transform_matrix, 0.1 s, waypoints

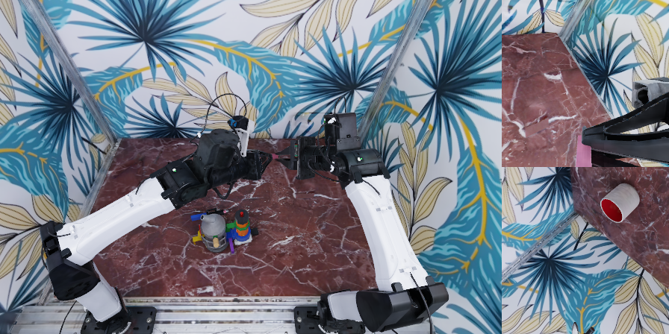R 332 -150 370, 50 68 -53, -72 -1 -69, 13. L 318 -112 381, 59 -72 -37, -50 -69 53, 18. Camera -109 -65 883, 62 -1 -78, 0 -100 1
right matrix: 0.472 -0.723 0.504 0.332 -0.735 -0.007 0.678 -0.150 -0.486 -0.691 -0.535 0.370; gripper: 0.013
left matrix: 0.635 -0.496 0.593 0.318 0.132 -0.686 -0.715 -0.112 0.761 0.532 -0.370 0.381; gripper: 0.018

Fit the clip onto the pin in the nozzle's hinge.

right matrix: 0.465 -0.725 0.508 0.333 -0.739 -0.001 0.674 -0.150 -0.489 -0.688 -0.536 0.371; gripper: 0.000
left matrix: 0.637 -0.501 0.586 0.318 0.128 -0.681 -0.721 -0.113 0.760 0.534 -0.370 0.383; gripper: 0.017
